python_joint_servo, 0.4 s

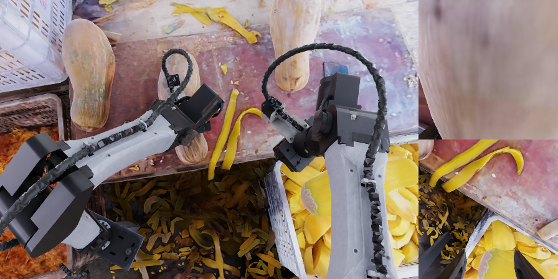R joints 13 108 95 -71 -9 -53, 363 -107 465, 7 18 -98, 92 -40 -1, 55. L joints -20 101 59 -33 -22 -54, 352 161 365, 35 27 -90, 60 -80 0, 93. Camera 154 -5 1078, 24 10 -96, 42 -91 1
right.servo_j([0.230, 1.888, 1.656, -1.232, -0.158, -0.921])
right.gripper.move(0.055)
left.servo_j([-0.344, 1.766, 1.024, -0.567, -0.378, -0.939])
left.gripper.move(0.093)

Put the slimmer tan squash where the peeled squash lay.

right.gripper.move(0.056)
left.servo_j([-0.409, 1.626, 1.116, -0.813, -0.387, -0.997])
